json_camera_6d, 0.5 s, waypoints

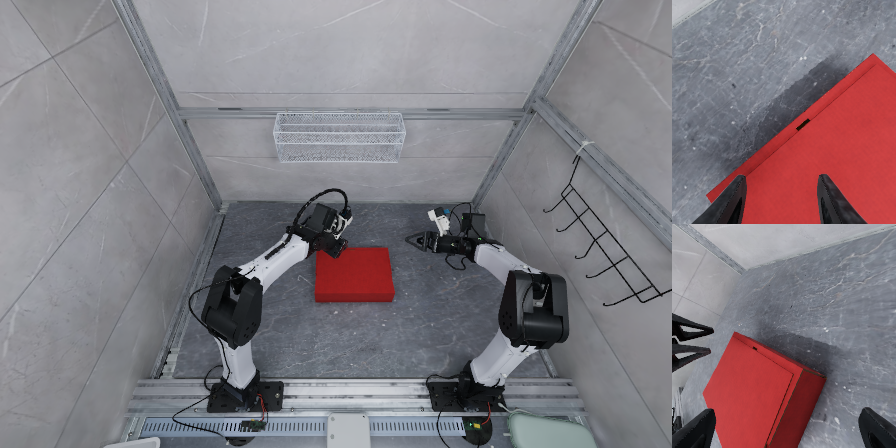R 265 54 915, -79 -8 61, 60 8 79, 93. L 9 65 914, 40 13 91, 76 50 -41, 48. Camera 889, 1 -64 -77
{"right": {"position": [0.265, 0.054, 0.915], "rotation": [0.114, -0.993, 0.020, 0.602, 0.085, 0.794], "gripper": 0.093}, "left": {"position": [0.009, 0.065, 0.914], "rotation": [0.507, -0.856, -0.101, 0.764, 0.500, -0.409], "gripper": 0.048}}

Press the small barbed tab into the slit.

{"right": {"position": [0.264, 0.055, 0.915], "rotation": [0.108, -0.994, 0.017, 0.602, 0.079, 0.794], "gripper": 0.094}, "left": {"position": [-0.041, 0.047, 0.878], "rotation": [0.524, -0.845, -0.101, 0.750, 0.515, -0.416], "gripper": 0.094}}
